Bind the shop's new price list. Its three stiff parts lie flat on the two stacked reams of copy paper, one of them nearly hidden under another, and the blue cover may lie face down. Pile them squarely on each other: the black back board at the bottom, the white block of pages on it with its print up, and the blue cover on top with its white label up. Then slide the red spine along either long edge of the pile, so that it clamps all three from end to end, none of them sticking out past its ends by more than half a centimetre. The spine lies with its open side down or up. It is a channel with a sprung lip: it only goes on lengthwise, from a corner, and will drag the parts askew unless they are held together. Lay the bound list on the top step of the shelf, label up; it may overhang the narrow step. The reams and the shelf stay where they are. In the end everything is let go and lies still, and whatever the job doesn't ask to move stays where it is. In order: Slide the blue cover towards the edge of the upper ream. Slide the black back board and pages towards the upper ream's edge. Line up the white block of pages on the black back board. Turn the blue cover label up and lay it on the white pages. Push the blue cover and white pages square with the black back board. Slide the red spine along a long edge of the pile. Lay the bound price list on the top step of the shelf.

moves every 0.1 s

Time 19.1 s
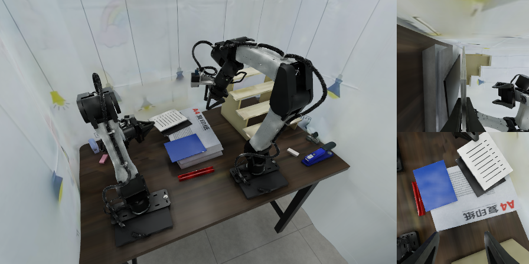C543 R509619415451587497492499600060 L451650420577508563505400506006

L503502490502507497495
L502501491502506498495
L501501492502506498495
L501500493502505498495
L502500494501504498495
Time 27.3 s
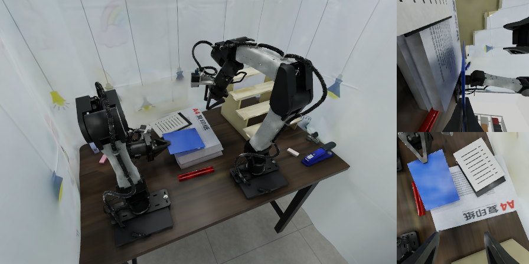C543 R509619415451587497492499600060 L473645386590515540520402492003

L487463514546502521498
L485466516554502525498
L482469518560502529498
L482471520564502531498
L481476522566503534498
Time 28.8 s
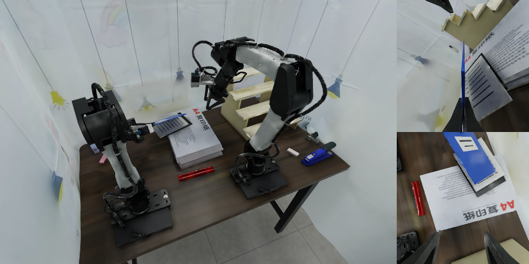C543 R509619415451587497492499600060 L454640409578511562523587456003

L485510515554503536498
L491510508540504525498
L495509503529504517498
L498504498519504510498
L500502495514504506498
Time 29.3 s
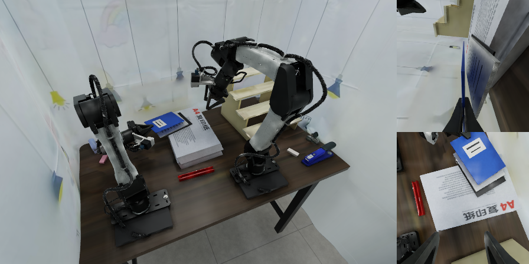C543 R509619415451587497492499600060 L451647414577508564500599488003

L501497494510504504498
L501497493507503502498
L501496493506503501498
L501496493505502500498
L501497493504502500498
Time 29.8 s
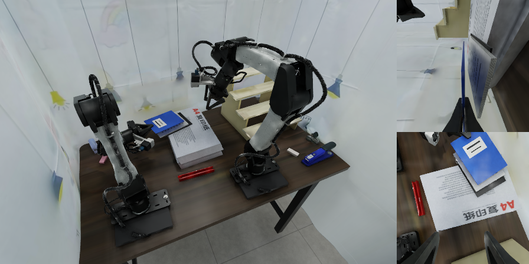C543 R509619415451587497492499600060 L451647413577506563496600495003

L501498493502502499498
L501497495
L501498496
L501499498
hold
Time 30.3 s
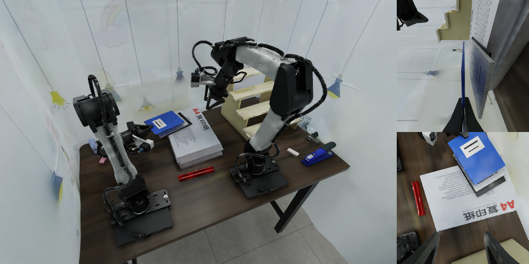C543 R509619415451587497492499600060 L451646412579504562497600497003

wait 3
L499502500
L499503499
L499507498
L499511497500500499498
L500515497
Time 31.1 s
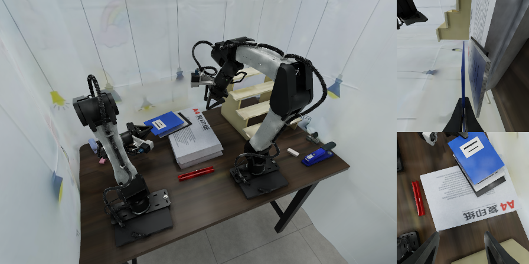C543 R509619415451587497492499600060 L451648411578504562498600496003

L500517497
L500511499
L500507500
L500506500501500500530
L500505500499500499530
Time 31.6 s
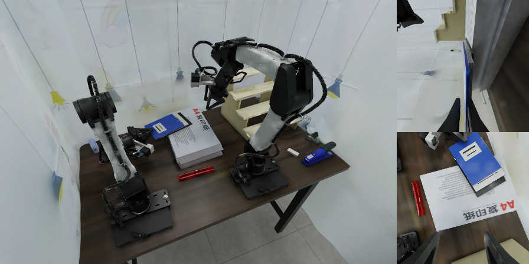C543 R509619415451587497492499600060 L451652411579503561498600498020

L500503500499500499521
hold
L500502500
L500502500
R496504493499499498469 L498503499496498498500
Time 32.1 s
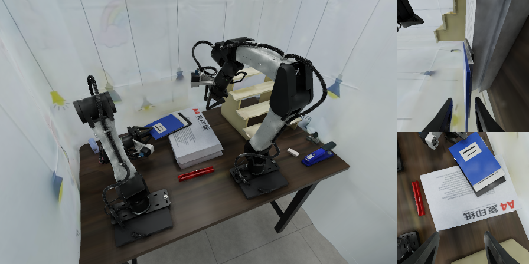C543 R509619415451587497492499600052 L451651411579503561498600498031

R493508486498498496469 L495504498493496496500
R486519468497495491484 L490505496486491490500
R480527453497494487500 L486505495480488485500
R481531443500493485500 L484504496478486483500
R485532442503495485500 L483504499480486485500
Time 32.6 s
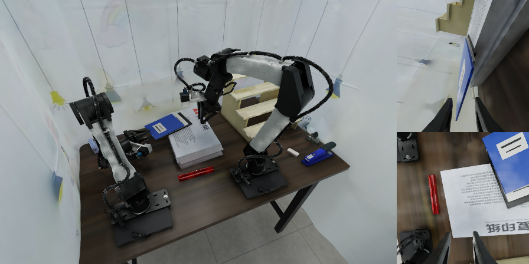C543 R503629396466593485475507597029 L447653408574503568513597480031

R493533444507497486500 L487503501486489490476
R497533446510499487500 L491501503491492494476
R501536453511501490500 L494500505495495498487
R501538460512502493500 L495499505498496500500
R497544474510506498500 L495499505499496501500
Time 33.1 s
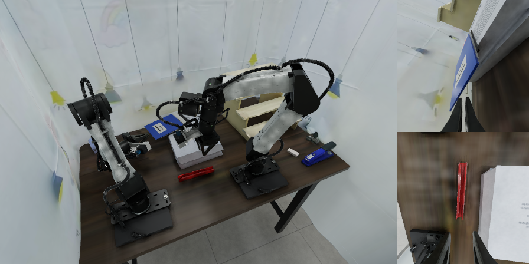C543 R505645370488599489461506592029 L446654407570505571523593472005

R491547484508507502500 L495499505499496501500
R486539495505509505500 L496498504500497502500
R483528498504508506500 L497498503501498502500
R482514500503506506500 L498498502
R485506501503504505500
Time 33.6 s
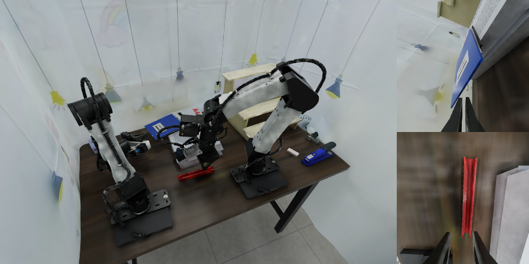C543 R504658366487599494465502594029 L445654408568506573523593471005

R489503503502504504500
R493503503502503502500
R495503502502502501500
R496503502
R497502502
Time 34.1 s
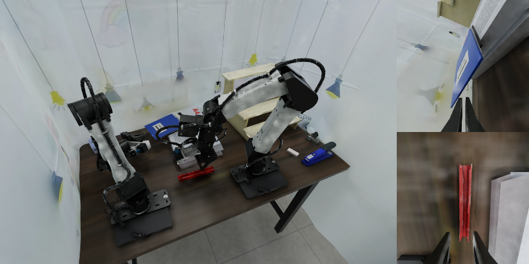C543 R502658367485599495467500594029 L445654408568506573523593471005

R498501501
hold
hold
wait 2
R501504500
R501507500 L501499500
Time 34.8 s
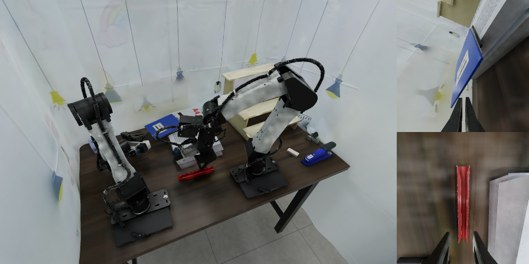C543 R502659367485599496468499595029 L444654408568506573523593471005

R501514500 L502499502
R499519501 L504499503500502501500
R498521501 L509500507500505500500
R496521501 L513500511500508500500
R493517501500500503500 L520500515499510500500
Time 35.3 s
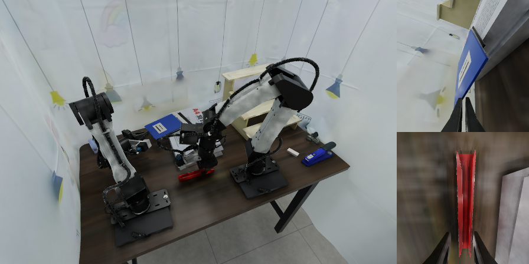C543 R504667367487599496468500595029 L446653411571506570519594473005

R493514501500500503500 L524503515497511499500
R493508501500500503500 L524504514496509499500
R494504501500500503500 L522505513496506499500
R495501501500500503470 L517505511496503499500
R496500501500500502470 L513506509495501498500
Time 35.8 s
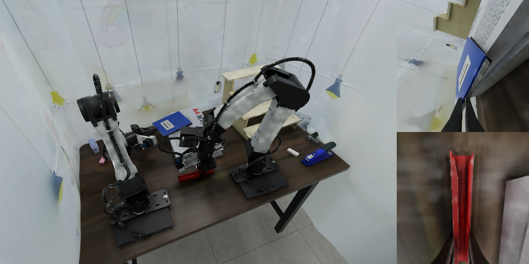C543 R502670367485599496468499595018 L454652415578506562515595471005

R498500501500500501483 L507506506496500498500
R498500501500500501483 L503506505496499498500
R498500501500500501483 L501506503496500498500
L501506502496500498500
L501506502496500498500
